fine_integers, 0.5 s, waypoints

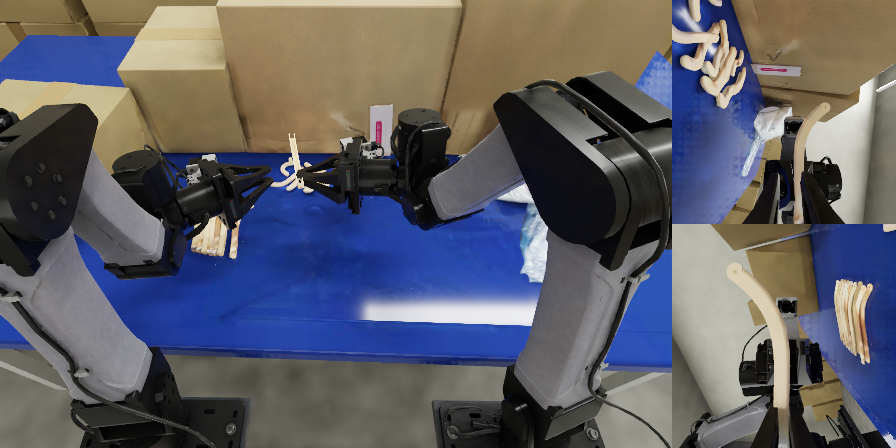R 338 59 140, 12 99 -10, -23 -7 -97, 8. L 355 131 123, 61 -79 -10, 23 5 97, 18. Camera -75 3 562, 60 1 -80, 1 -100 -1
33766,5917,14017,-16491,2885,721,842,35519,13079,12261,15262,7146,3365,1763

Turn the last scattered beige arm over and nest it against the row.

32813,5893,14058,-16360,2477,947,0,34941,12162,12955,15218,6510,3314,1747
